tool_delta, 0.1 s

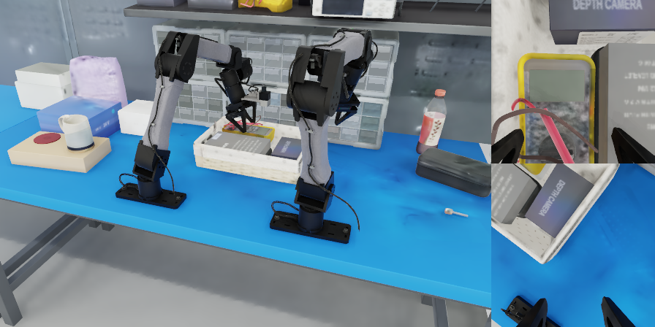R 232 433 1038, -19 93 31, 95 9 29, 55. L 8 538 1261, 37 91 -18, -36 -4 -93, 89. Camera 635, 0 48 88, 100 0 0

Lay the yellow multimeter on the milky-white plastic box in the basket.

R500500500500500500499 L514533458503499500501
